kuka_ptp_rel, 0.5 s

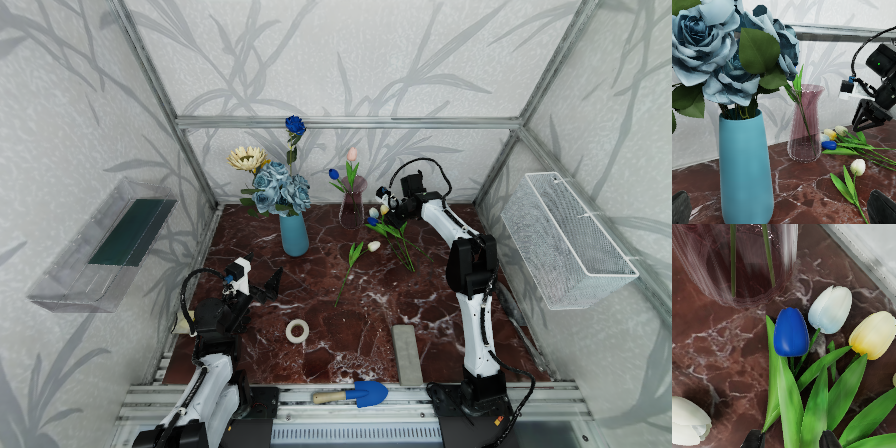R joints 11 137 122 -43 -14 -34, 571 -152 102, 44 33 -83, 72 -68 12, 27. L joints 8 48 7 49 33 -4, 290 243 240, 88 -46 10, -46 -89 0, 95. Camera -104 56 882, 64 -1 -77, -1 -100 0

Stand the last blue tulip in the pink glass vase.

R: PTP_REL {A1 -0.19, A2 5.14, A3 8.14, A4 -7.48, A5 1.73, A6 -2.03}
R: GRIP(25.7)
